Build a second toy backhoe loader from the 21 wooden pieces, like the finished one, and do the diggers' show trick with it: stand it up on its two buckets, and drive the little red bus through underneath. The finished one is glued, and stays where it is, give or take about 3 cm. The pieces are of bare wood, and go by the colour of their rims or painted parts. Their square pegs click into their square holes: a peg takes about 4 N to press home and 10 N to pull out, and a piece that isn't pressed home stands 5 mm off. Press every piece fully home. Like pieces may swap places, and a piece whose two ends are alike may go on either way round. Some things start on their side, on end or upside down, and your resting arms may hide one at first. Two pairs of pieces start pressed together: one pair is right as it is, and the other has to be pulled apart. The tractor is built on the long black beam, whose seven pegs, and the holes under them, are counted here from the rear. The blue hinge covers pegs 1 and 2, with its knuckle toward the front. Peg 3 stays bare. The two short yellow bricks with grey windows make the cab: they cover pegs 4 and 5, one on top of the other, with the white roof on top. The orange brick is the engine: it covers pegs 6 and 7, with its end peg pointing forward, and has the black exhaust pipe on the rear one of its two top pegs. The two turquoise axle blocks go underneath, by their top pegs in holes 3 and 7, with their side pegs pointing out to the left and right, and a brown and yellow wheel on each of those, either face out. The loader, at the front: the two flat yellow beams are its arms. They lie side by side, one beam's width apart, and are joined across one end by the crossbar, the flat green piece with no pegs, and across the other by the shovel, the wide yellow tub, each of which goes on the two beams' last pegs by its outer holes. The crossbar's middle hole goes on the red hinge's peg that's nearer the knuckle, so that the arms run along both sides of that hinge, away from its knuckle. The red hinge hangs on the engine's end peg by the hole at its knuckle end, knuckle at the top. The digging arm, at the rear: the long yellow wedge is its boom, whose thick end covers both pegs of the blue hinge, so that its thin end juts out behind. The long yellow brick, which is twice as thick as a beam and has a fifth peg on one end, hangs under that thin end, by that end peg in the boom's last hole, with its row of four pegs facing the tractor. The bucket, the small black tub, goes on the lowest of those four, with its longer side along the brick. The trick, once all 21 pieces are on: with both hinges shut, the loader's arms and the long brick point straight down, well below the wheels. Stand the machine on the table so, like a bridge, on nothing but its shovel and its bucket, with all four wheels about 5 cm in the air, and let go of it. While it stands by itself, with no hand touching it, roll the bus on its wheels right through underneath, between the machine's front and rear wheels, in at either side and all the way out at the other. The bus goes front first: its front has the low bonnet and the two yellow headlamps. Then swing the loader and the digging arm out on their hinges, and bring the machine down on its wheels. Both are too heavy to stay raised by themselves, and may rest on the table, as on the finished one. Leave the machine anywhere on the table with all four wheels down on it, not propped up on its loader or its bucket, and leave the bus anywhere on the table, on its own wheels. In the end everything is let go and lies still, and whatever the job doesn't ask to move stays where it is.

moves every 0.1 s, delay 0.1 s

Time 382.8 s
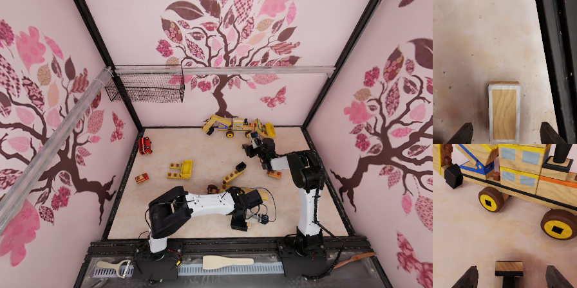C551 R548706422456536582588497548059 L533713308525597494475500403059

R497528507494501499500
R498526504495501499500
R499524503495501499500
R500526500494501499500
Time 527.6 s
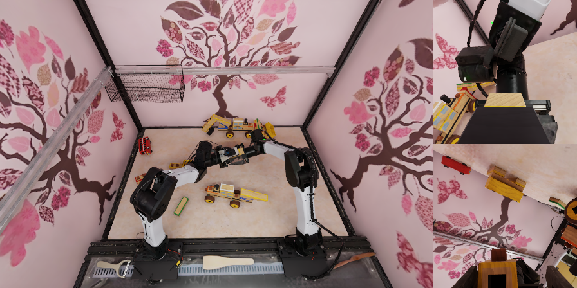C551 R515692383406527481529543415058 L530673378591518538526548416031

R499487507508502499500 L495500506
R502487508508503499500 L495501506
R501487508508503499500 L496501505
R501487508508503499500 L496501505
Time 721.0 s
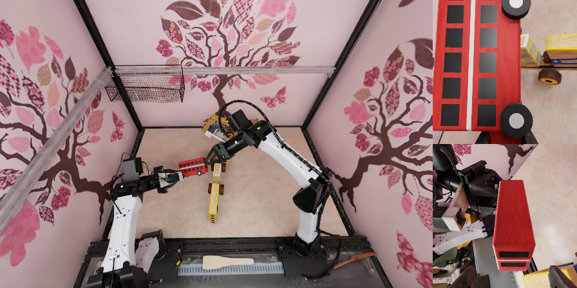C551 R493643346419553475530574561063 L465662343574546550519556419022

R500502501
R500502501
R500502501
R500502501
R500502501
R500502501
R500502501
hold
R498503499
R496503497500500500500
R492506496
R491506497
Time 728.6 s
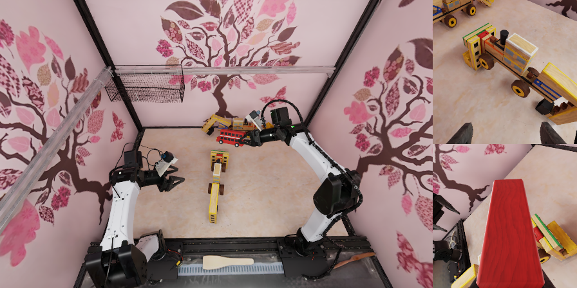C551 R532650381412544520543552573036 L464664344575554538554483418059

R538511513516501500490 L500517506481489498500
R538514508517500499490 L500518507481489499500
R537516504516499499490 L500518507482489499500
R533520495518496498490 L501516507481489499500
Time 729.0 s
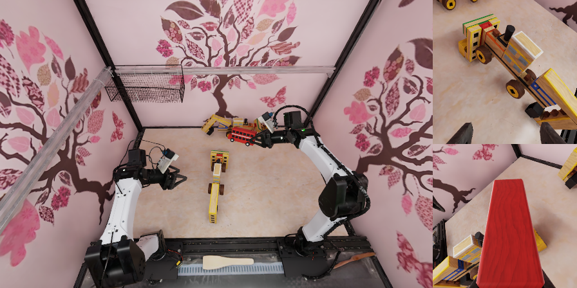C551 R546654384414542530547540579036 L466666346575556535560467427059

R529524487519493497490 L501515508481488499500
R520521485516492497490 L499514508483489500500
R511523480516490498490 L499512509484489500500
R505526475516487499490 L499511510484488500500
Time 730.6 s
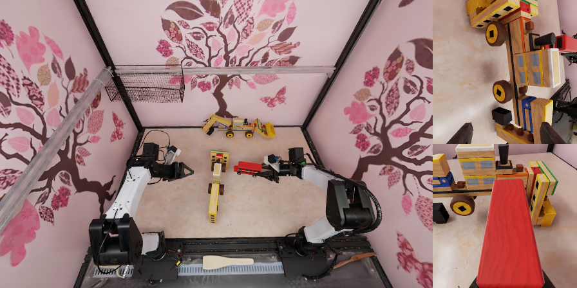C551 R551690360408535519518495598036 L471674351572565525569430483059

R492553481496494504490 L501515510482486502500
R494540486495495504490 L500513508485488503500
R495535489495497503490 L500514509484487503500
R496531491494498503490 L500514509482486503500
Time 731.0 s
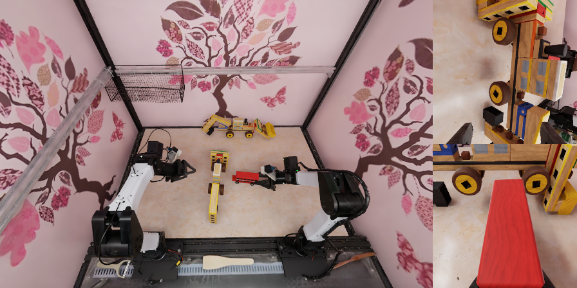C551 R550702358408535516515493599036 L472677353571567522569427502059

R496532489492498503490 L501516510479484503500
R497533487490498502490 L502517510478483503500
R497528487490498502490 L502518509477482504500
R497525486490499502490 L502518509477481504500
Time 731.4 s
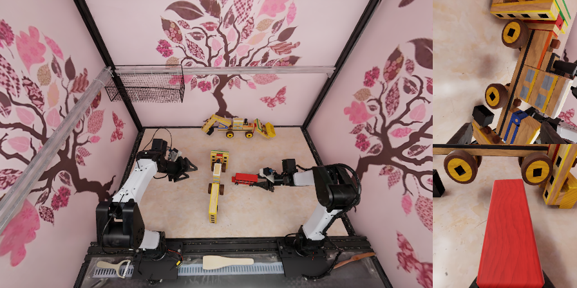C551 R550708358408535516514491599036 L475680355569570517565429526059

R497521485490499502490 L501519509477481505500
R497518484489499502490 L501519508477481505500
R497516485489499502490 L501519508477481505500
R497516485488499502490 L501519507477480505500
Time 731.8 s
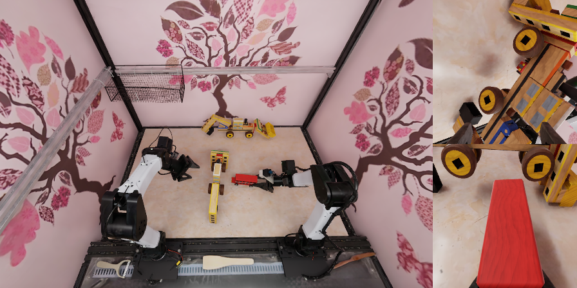C551 R550709359408534517514489598036 L477683358567573513559437551059

R497516484487499502490 L501519507476480506500
R497516483487499502490 L501519506476480507500
R498513485488499502490 L501519506476480507500
R499507489491499502490 L500520504476479508500
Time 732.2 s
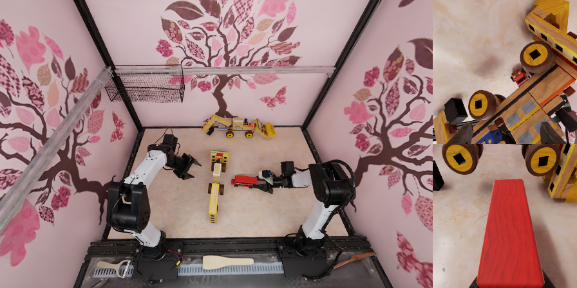C551 R550712357407535515514493599036 L479686361564576509550449570059

R499502494494500502490 L500522502475479508500
R500501497496500501490 L500523501475479509500
R500501498 L499524500475479509500
L499524499475479510500
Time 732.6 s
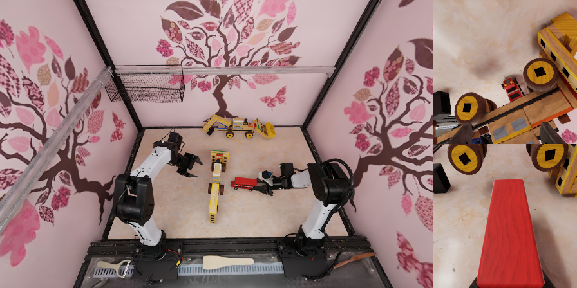C551 R549713355407534512513500599036 L481690364561579505535468588059

L499524498475479510500
L499523498476480511500
L497520496480484510500
L496519494485489509500
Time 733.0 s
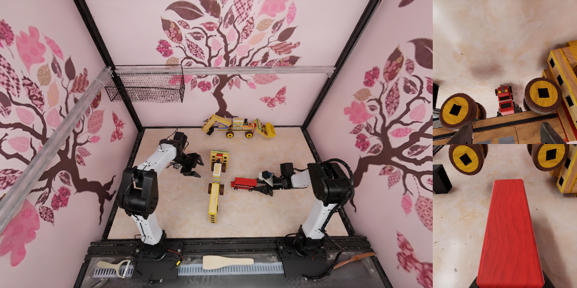C551 R549713355407534512513500599036 L483694366557582500519487597059

L496518492489492508500
L497519491491495507500
L498520491492496507500
L498523492492497507500
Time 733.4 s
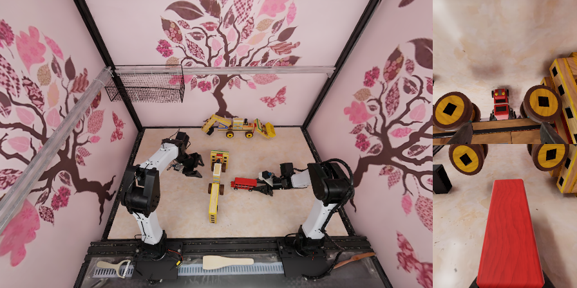C551 R549713355407534512513500599036 L484695366556583499513492599059

L496523491492497507500
L494521491493498507500
L493519490493499507500
L493518489494499507500
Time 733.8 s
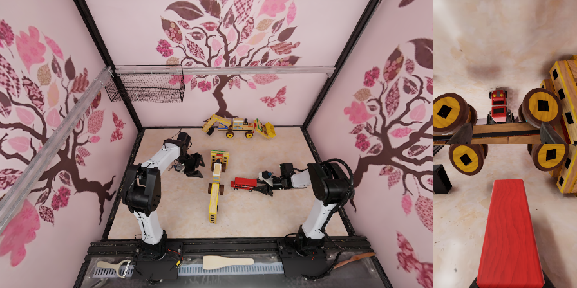C551 R549713355407534512513500599036 L485696366556583499512493599059

L493518489494500507500
L493518489494500507500
L494515490494500506500
L495511492495500504500
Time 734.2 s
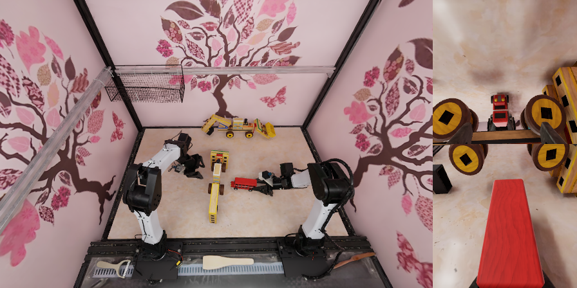C551 R549713355407534512513500599036 L485698365554584497512496599059

L496505494497500502500
L498502496
L499500498
hold
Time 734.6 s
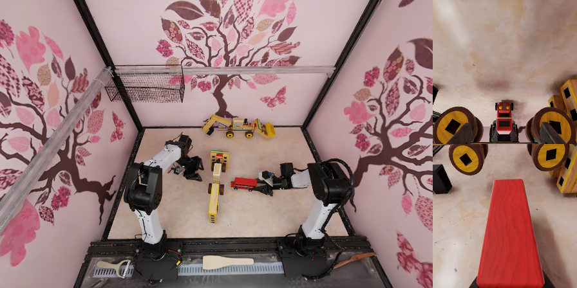C551 R549713355407534512513500599036 L483701364551586494512499599059

L500498501
L500498501
L500498501
L501498501
L501498501
L501498501
L501498501
L501498501
R501504500499501497490 L501498501
R502508500498501494490 L501498501
R498505500499501495490 L501498501
R494501501499501497490
R490501502499501497490
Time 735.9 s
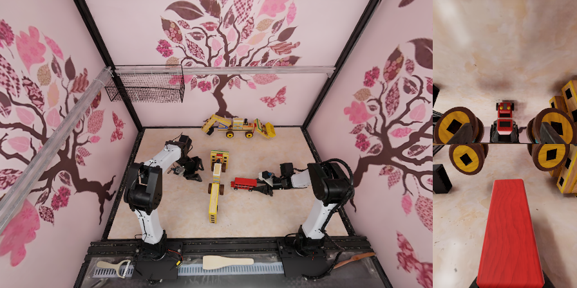C551 R549713354407534512512500599036 L483701363551586494512500599059

R488502503499501497490 L500498501
R486502505500502497490 L501499501
R484502507500503497490
R480502509501503497490
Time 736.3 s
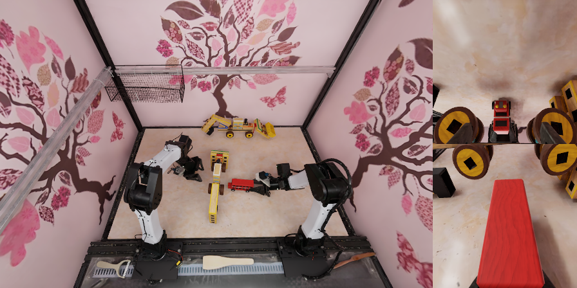C551 R544713353406533509510501599036 L483701363551586494512500599059

R477502512501504497490
R473501514501505497490
R471500516502506497490
R468498520502506497490
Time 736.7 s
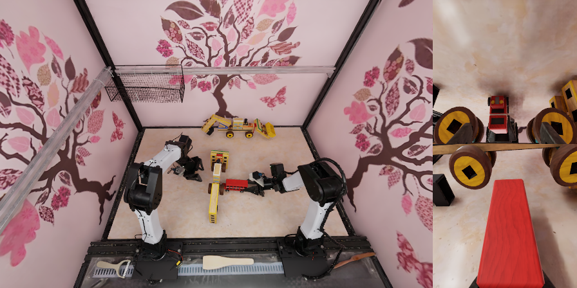C551 R535713353406533507508502600036 L483701363551586494512500599059

R466495523503507498490
R465495524503507498490
R466495524503508498490
R468496524504508498490
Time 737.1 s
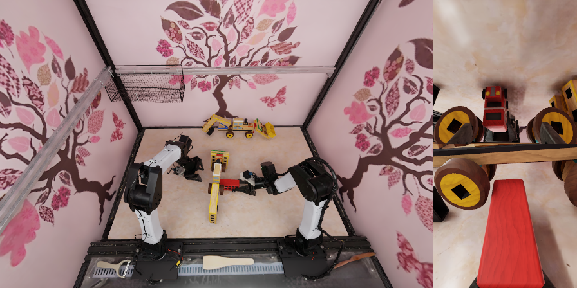C551 R524713354406534505506502600036 L483701363551586494512500599059

R471496524504509498490
R481496523504509498490
R485498522503509498490
R486500521503509498490
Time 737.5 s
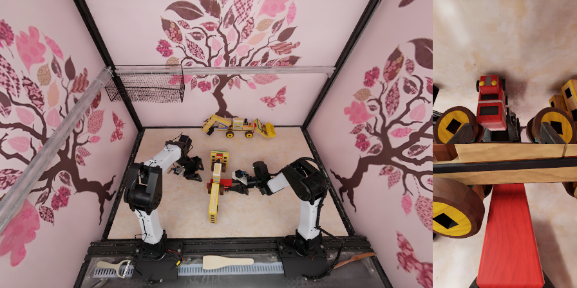C551 R517713354406534504506503600036 L483701363551586494512500599059

R488500521504509497490
R489502520503509497490
R491503519502510496490
R493504519502509496490
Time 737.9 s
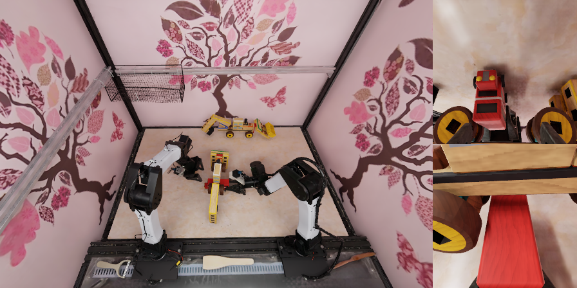C551 R514713354406534504506504600036 L483701363551586494512500599059

R494505518502510496490
R495507517501510495490
R495503517503509497490
R495500518504508498490
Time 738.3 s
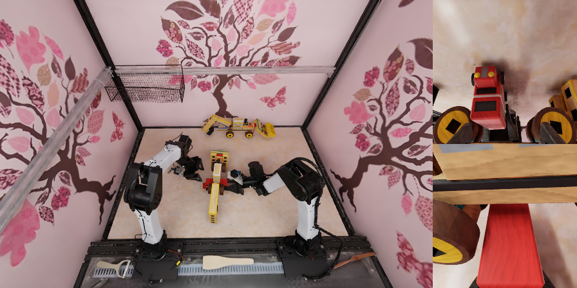C551 R511713355406534505506503600036 L483701363551586494512500599059

R497500518504508498490
R498500518504508498490
R498500518504508498490
R498500518504508498490
R498500518504508498490
R498500518504508498490
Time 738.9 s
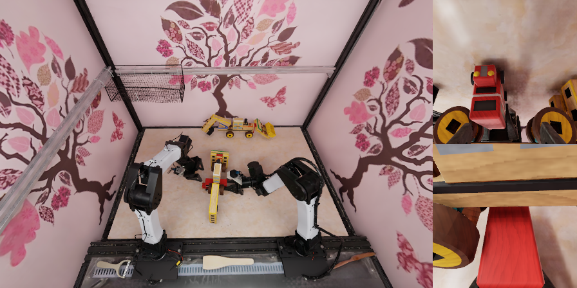C551 R511713355406533505506503600036 L483701363551586494512500599059

R499500518504508498490
R500500517504507498490
R501500514503506498490
R501500510502505499490
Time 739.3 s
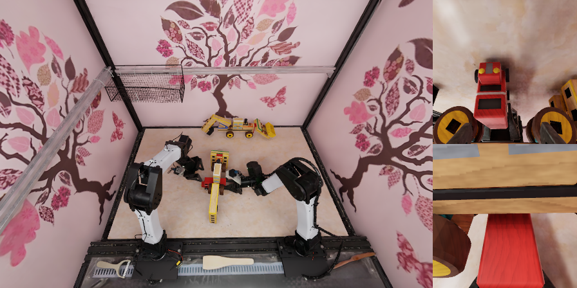C551 R510713357406534508509501600036 L483701363551586494512500599059

R502500506501503499490
R502500503
hold
hold
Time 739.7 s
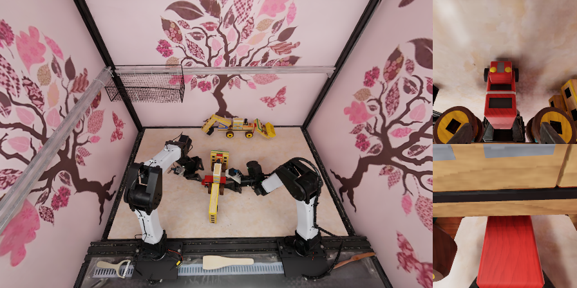C551 R510713358407535511511500599036 L483701363551586494512500599059

hold
R501500500500500500514 L501502498501499500494
R501500500500500500511 L501504496502499500494
R501500500500500500509 L504511494500499500500
R499498496 L506518492
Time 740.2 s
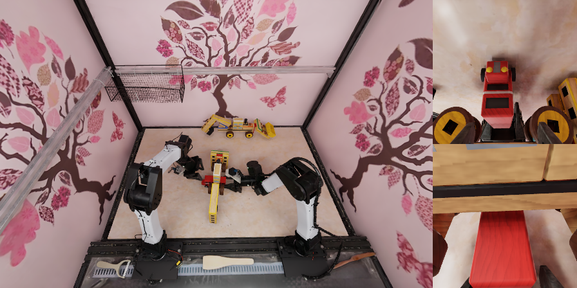C551 R511713360408536514514499599047 L484701364552585496512497599054

R500496495500497501500 L508521493497499501500
R502494494501497502500 L509523494497498501500
R507493494501497502500 L508524494497498501500
R511491494502497503500 L508528493496498502500
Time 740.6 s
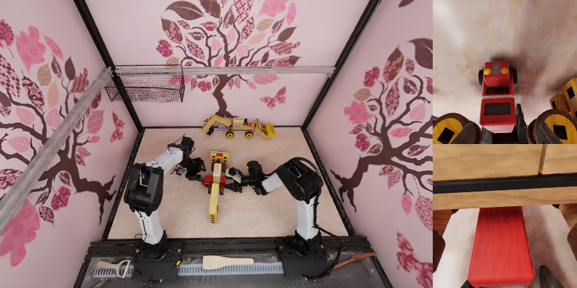C551 R511714360408536514515500599047 L487704363552585498513495599054

R519491492502497502500 L506527493495498502500
R523490491502496502500 L504525494495497502500
R525488490503495502500 L501521494495497502500
R524488488503494503500 L499518494495497502500
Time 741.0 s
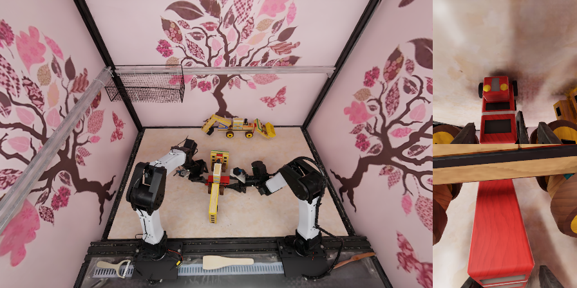C551 R518714360409537516517501598047 L489707363553585498513495599054

R517489487503494503500 L499517493495498502500
R514489486502493503500 L499517492495498502500
R511489485502493503500 L498517491495499502500
R511489485501493503500 L498514492495499502500
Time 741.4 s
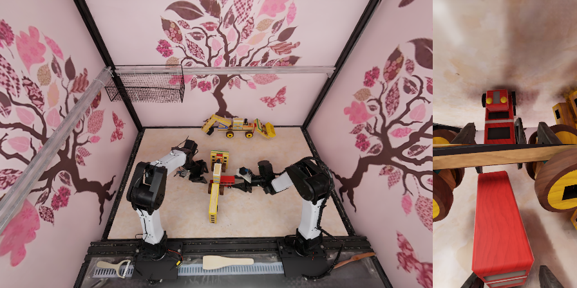C551 R525713360409537516518501598047 L489709363553585497512496599054

R509489485501493503500 L499508496497499502500
R505490486501493503500 L500503499
R504491485501493503500
R505491485501494503500
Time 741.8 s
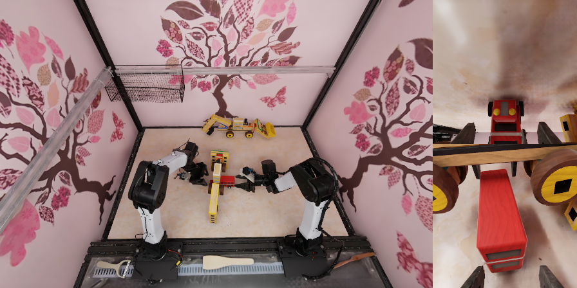C551 R528712360409537516517500599047 L490711362552585495511499599054

R507490486500494503500 L498501500
R506490486501494503500 L498501500
R502490487501494503500 L499501500
R499492486501494503500
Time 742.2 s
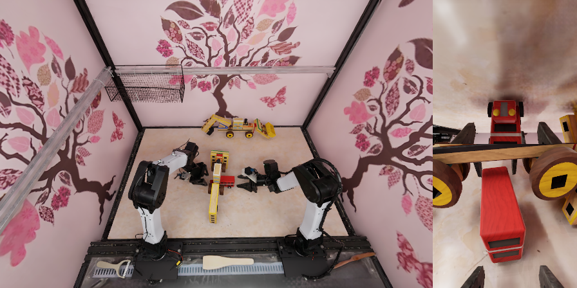C551 R531712359409538516517500599047 L489711362551586495511499599054

R498492487500494503500 L500501500
R498492487500494503500
R498492488501494504500 L500501500500500500468
R497491489501495504500 L500501500500500500468
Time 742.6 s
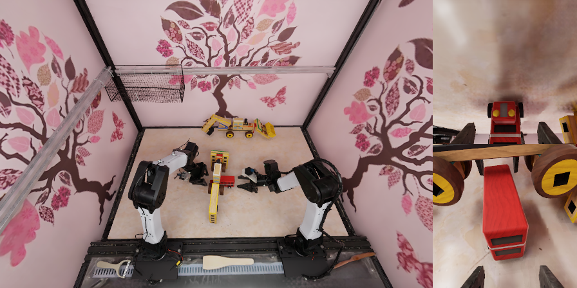C551 R531712359409538515516501599047 L489711362551586495511499599047

R498492491501496503500 L500501499500500500482
R498494494501497502500
R498496497
R499500498
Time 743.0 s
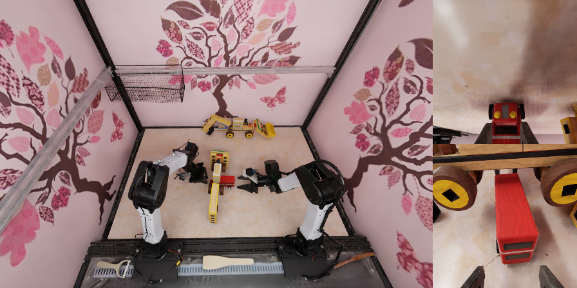C551 R530710357407535512512500599047 L489712362551586495511500599022

hold
R500502499
hold
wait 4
R498498506501499501515 L500499500500500500534
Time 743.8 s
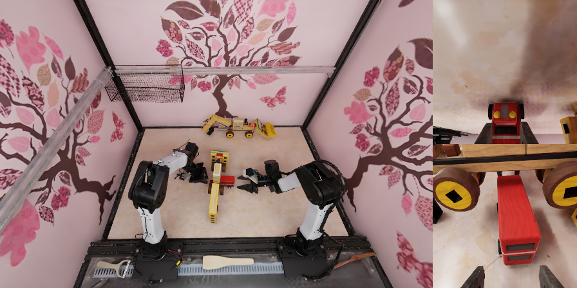C551 R530710356407535511512500599047 L489712362551586495511499599022

R496495512503498501515 L500499501500500500534
R492496513503497502508 L500500500500500500520
R489498512503496502500
R488507504500497501500
